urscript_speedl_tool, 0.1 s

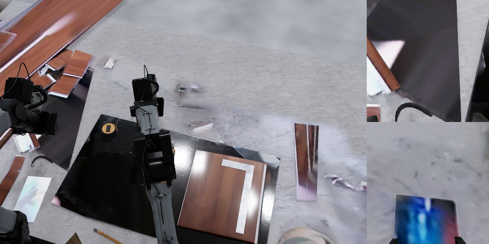R -116 1013 867, 6 72 70, 100 0 -8, 46. L -445 896 677, 1 89 46, 100 1 -4, 82. Camera 1035, 0 79 61, 100 0 0

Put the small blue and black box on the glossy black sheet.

speedl(in_tool([0.108, -0.015, -0.108, -0.01, 0.04, 0.02]), a=5) # right
rq_move(145) # right
speedl(in_tool([0.000, 0.000, 0.000, 0.00, 0.00, 0.00]), a=5) # left
rq_move(28) # left
